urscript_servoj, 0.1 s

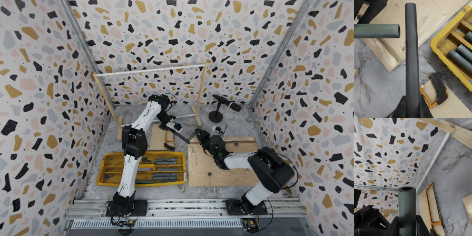R joints 33 95 32 52 6 77, 379 -75 158, 88 44 -19, -4 -32 -95, 19. L joints -21 135 131 -90 34 116, 377 64 158, -24 -51 -83, -73 65 -19, 14. Camera -125 66 894, 64 -2 -77, -1 -100 1
servoj([0.5787, 1.6630, 0.5551, 0.9150, 0.1092, 1.3400]) # right
rq_move(204) # right
servoj([-0.3730, 2.3476, 2.2920, -1.5753, 0.5945, 2.0164]) # left
rq_move(216) # left

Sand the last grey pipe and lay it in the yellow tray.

servoj([0.5798, 1.6468, 0.5662, 0.9352, 0.1179, 1.3517]) # right
rq_move(255) # right
servoj([-0.3777, 2.3446, 2.2868, -1.5713, 0.5949, 2.0134]) # left
rq_move(255) # left
